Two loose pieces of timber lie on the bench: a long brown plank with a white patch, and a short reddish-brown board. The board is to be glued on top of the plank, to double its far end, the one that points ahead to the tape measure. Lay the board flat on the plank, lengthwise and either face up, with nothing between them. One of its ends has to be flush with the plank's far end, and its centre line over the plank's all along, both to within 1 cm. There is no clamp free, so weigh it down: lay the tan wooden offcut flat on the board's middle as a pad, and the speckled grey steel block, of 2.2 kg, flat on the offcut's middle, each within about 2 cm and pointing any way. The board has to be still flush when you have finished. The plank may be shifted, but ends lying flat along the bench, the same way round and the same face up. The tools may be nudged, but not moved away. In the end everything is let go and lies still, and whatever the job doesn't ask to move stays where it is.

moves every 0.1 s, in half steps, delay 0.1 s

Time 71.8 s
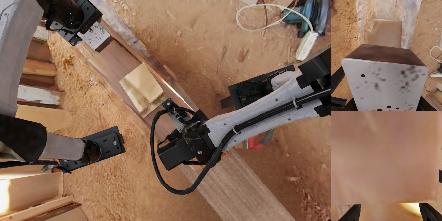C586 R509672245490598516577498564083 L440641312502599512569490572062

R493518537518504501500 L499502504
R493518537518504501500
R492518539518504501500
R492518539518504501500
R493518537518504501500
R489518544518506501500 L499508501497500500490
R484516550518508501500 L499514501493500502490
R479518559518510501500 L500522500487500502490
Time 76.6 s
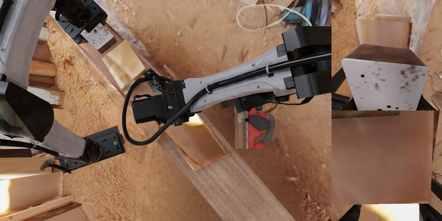C586 R495672265490599513579500562083 L441648313499600499569501572062

R495518536515506498500 L498502496
R496518534517506496500 L498504496
R496518534517506496500 L498502496
R495518536515506498500 L500504497
R495518536515506498500 L500502497
R492518539515506498500 L500502497
R491518543515508498500 L500502497
R487518547515508498500
R487518550515508498500
R488518549517508496500
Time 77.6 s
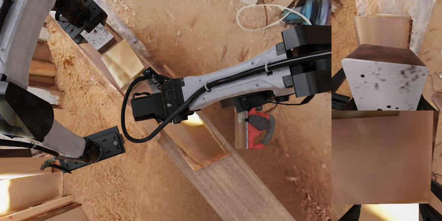C586 R494672266490599512579500562083 L441648313499600499569501572062

R490518547517508496500
R490518547517508496500
R491518543517508496500
R493520540517508496500
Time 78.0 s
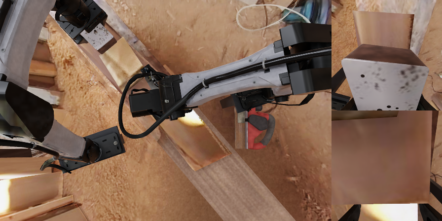C586 R493672267490599512579500562083 L441648313499600499569501572062

R496520537517508496500
R496520537517508496500
R496520537517508496500
R496520537515508498500
R496520537515508498500
R496520537517508496500
R504512514508504497460
R510502492501498496460
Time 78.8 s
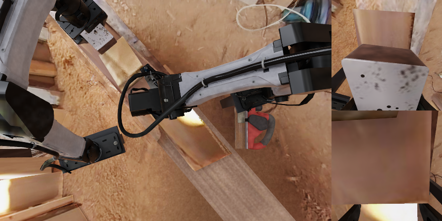C586 R492672268490599513579500562063 L441648313499600499569501572062

R508490491500500497478
R502476486499500501500
R498452487505500507500
R492426490510500512500
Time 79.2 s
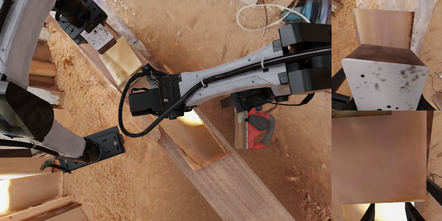C586 R494672269493599515579497561041 L441648313499600499569501572062

R466424502519498520500
R442434510524496524500
R434468522525498520500
R438492527523498513500
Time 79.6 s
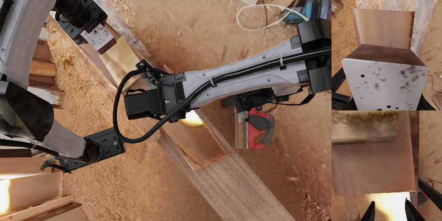C586 R487661271482595525579499561041 L441648313499600499569502572062

R445512525520496508500
R461514519514496502500
R467508519513498504500
R465504517510498504500
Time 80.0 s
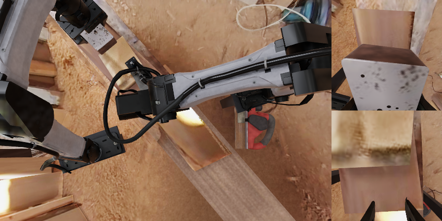C586 R481663275479592532579497561041 L441648313499600499569502572062

R467506513510498504500
R472508510509498502500
R475506507506498503500
R480504504
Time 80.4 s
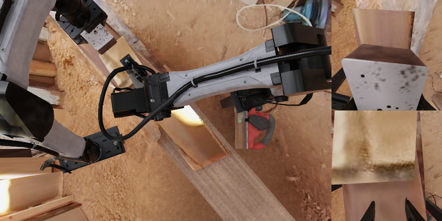C586 R477664277477590536579496561041 L441648313499600499569502572062

R480504504504498501500
R478506504504496501500
R475508504506496503500
R482506502
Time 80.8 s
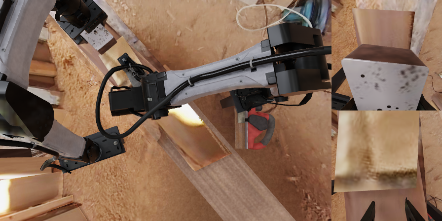C586 R475664279475589538579496561041 L441648313499600499569502572062

R487506499
R488504495
R488504495
R488504495
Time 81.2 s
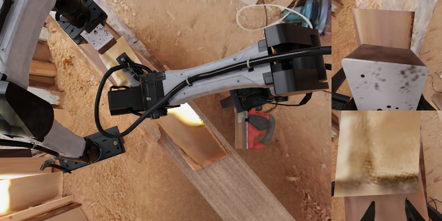C586 R475664279475589539579495561041 L441648313499600499569502572062

R491504495
R491504495
R494504495
R494504495
R494504495
R494504495
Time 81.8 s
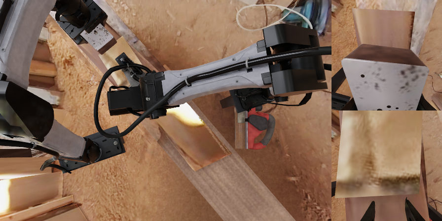C586 R474664279475589539579495562041 L441648313499600499569502572062

R496502496
R496500496
R497498497
R498500496
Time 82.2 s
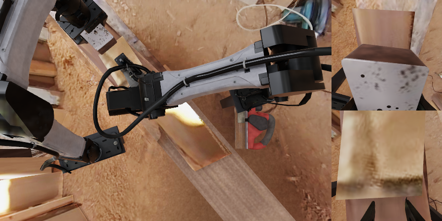C586 R473665279475589539579495562041 L441648313499600499569502572062

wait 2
R494500503
R490502508
R484498515
R484496521501502501500
R488496519
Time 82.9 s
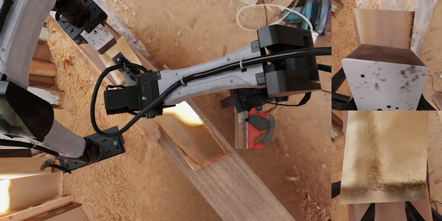C586 R471664281475588539579495562041 L441648313499600498569502572062

R489498515
R488498516
R487498518
R489498515
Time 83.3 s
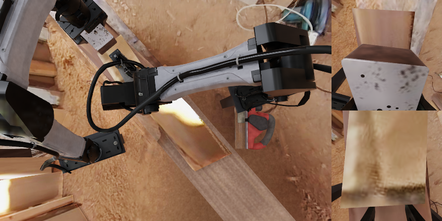C586 R470664282475588539579495562041 L441648313499600498569502572062

R488500513
R488500513
R491500513
R495500509
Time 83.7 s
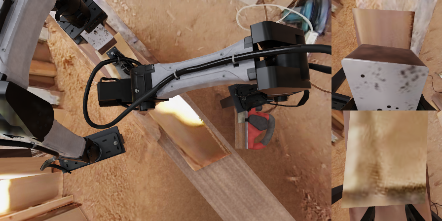C586 R468664284474588540579495562041 L441648313499600498569502572062

R497500506
R499500504
R499500504
R499500504
R499500504
R499500504
hold
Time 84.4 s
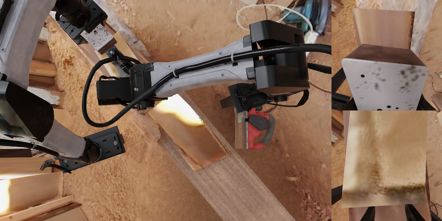C586 R468664285474588540579495562041 L441648313499600498569502572062

hold
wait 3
R511492488
R520482478
R536460473
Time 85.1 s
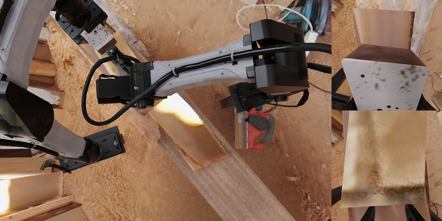C586 R468664285475588540579495561041 L441648313499600498569502572062

R550438472
R560418473497496506500
R568412481498494509500
R574430487497492503500
